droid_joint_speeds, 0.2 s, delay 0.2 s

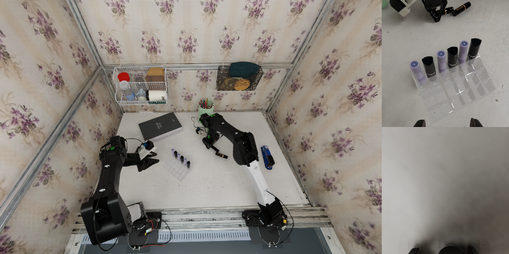R joints 29 148 131 -77 -1 -19, 420 -73 14, -5 -2 -100, 73 -68 -2, 41. L joints 17 71 52 -62 55 77, 242 235 184, 34 -76 -55, -91 -41 0, 35. Camera -135 70 879, 64 -2 -77, -2 -100 1

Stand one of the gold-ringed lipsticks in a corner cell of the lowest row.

[0.00, 0.01, 0.02, -0.01, 0.00, 0.00, 0.71, 0.00, 0.00, 0.00, 0.00, 0.00, 0.00, 0.63]
